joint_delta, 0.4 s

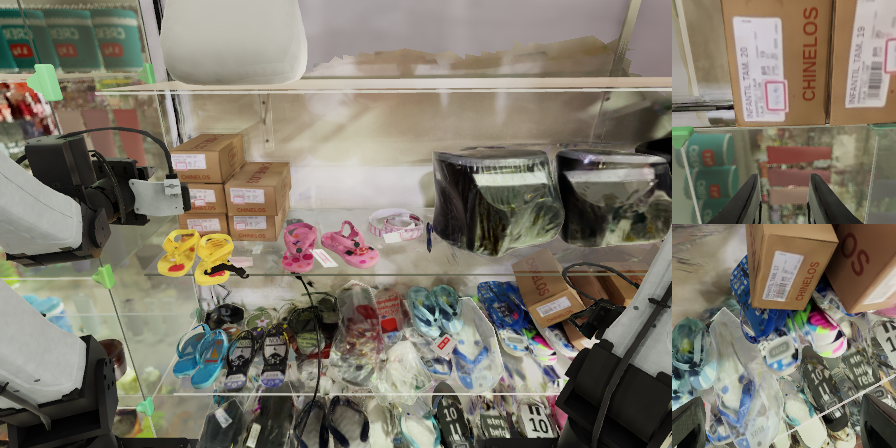R joints -61 106 19 33 -51 -6, 246 -444 -93, 86 5 -51, -29 -78 -56, 77. L joints 18 62 21 41 23 91, 352 321 157, 100 -7 0, 0 2 -100, 25. Camera -250 -3 336, 91 1 -41, 0 -100 -1

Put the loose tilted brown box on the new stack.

R543801572868432702499 L506489496491466488499
